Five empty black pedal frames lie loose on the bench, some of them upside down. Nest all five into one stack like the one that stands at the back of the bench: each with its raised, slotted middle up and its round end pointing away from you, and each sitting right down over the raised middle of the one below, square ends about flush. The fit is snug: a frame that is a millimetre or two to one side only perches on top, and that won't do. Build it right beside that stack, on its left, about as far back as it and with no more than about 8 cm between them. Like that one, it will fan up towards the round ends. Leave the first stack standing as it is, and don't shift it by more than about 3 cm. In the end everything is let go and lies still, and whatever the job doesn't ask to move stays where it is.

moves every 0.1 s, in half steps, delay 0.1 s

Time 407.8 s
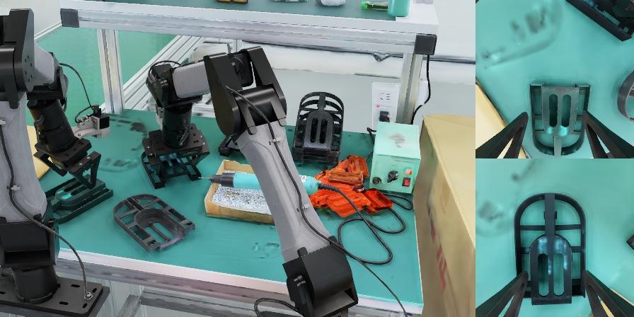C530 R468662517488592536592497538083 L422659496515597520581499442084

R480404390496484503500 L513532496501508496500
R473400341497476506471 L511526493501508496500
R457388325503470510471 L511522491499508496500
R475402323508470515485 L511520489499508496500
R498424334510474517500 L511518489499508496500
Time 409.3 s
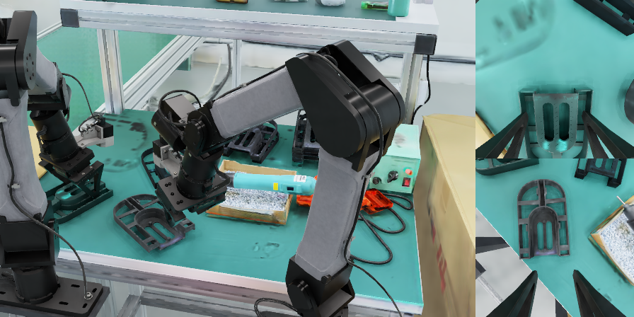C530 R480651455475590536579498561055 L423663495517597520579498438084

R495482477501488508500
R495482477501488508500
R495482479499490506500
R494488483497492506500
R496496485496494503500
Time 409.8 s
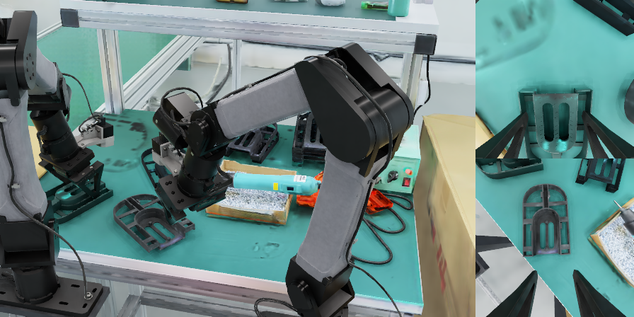C530 R480649454472589537577498564055 L423663495517597520579498438084

R501502490
R503504492
R505504495
R507504495
R506504497
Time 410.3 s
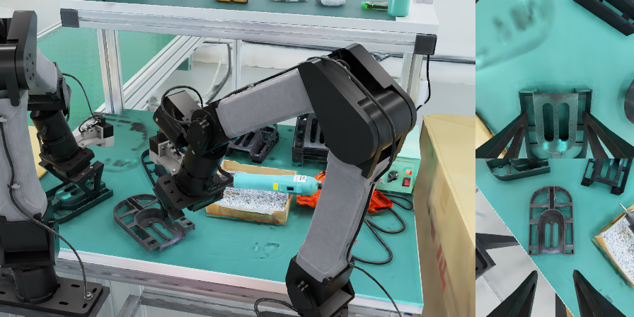C530 R479648453469588535575500566055 L423663495517597520579498438084

R506504499
R504502501
hold
hold
hold
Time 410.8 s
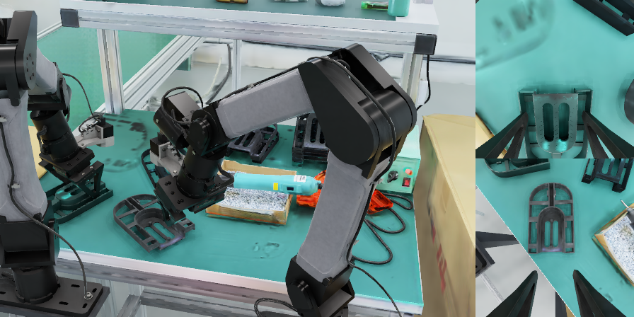C530 R480649452470589534575500566055 L423663495517597520579498438084

hold
L500500498500500500462
L500500498500500500462
L500500498500500500480
L498500500500500502488
L498500500500500502488
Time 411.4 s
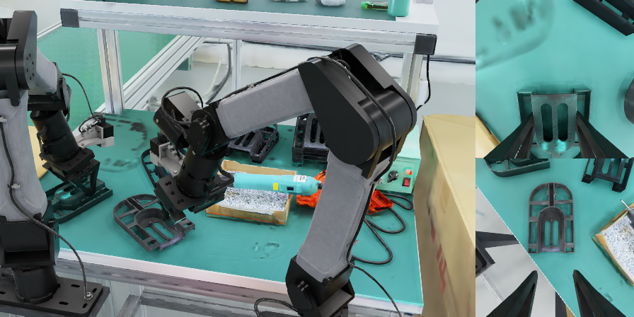C530 R480649452470589534575500566055 L423664495518597519579498438058

L498500500500500502488
L500476502500504502490
L501452504500510500490
L512442518502540500490
L521436537504568501490
L530450546506592499490
L537472539500604498490
L537490527499608496490
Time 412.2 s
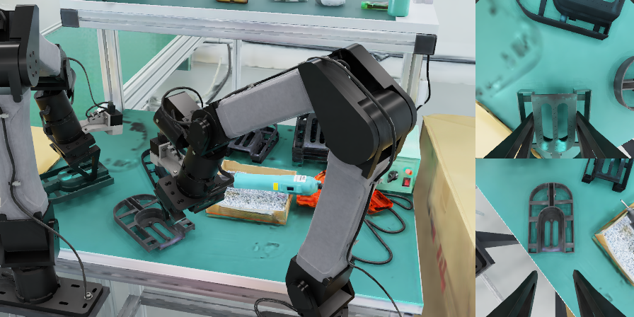C530 R480649452470589534575500566055 L426657501520597514557500418058

L537490525499610496490
L535498525501608494490
L535506525501606494490
L524516513499576494490
L516522502499548496490
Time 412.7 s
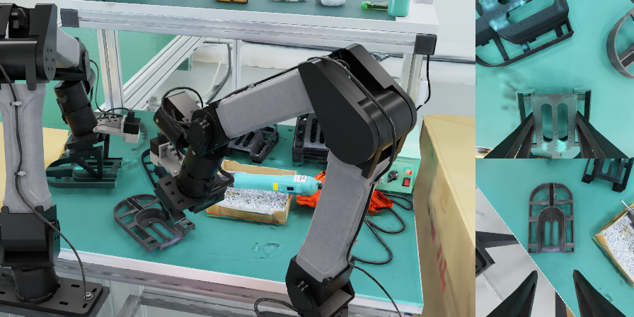C530 R480649452470589534575500566055 L432660508524597498498498400058

L507512495499526496490
L504506497499514496490
L504502499499508496490
L502502498499506496490
L504500499499504496490
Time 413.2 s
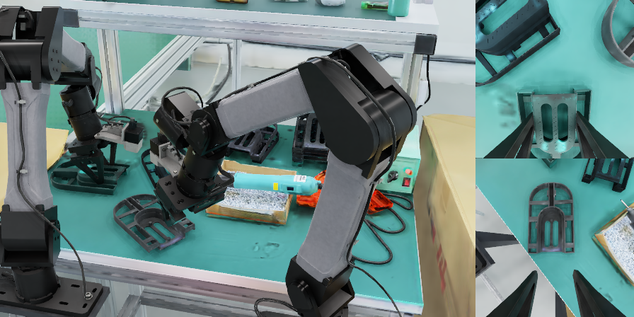C530 R480649452470589534575500566055 L433663508524597494483498401058

hold
hold
hold
L502498500499502496527
L502498500498502498527
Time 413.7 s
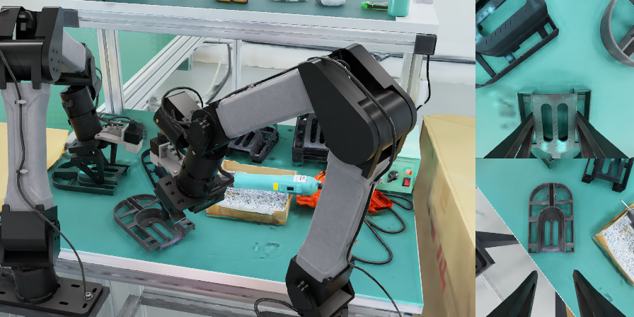C530 R480649452470589534575500566055 L433663508524597493482498402062

L500496500498500498519
L500496500
L500496500
L500496502
L498486502
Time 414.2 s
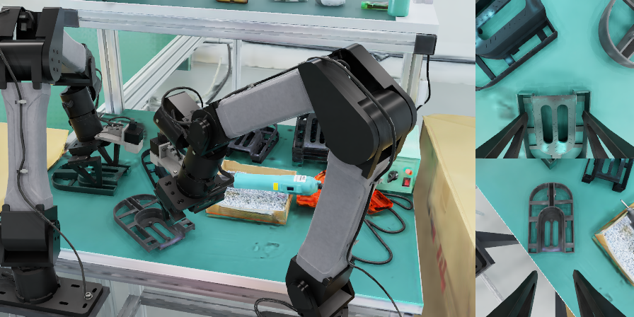C530 R480649452470589534575500566055 L433664508526596493481498402084

L498478500
L500454498500490502500
L500434498501482504500
L500434500503444508500
L500436502504406515500
